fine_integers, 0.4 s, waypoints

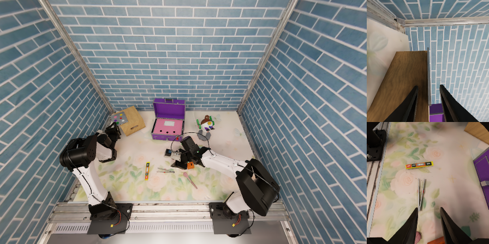R 228 -8 89, 6 69 -73, 100 -9 0, 42. L 495 413 107, 99 12 0, 0 1 100, 40. Camera -54 -58 801, 64 -1 -77, -1 -100 1
22838,-763,8949,-18709,-17030,-7467,4240,49505,41269,10651,11455,12989,12924,4050

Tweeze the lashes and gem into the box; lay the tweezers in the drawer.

21149,4185,6288,-18728,-16406,-7991,4167,49517,41272,10668,11453,12986,12927,203
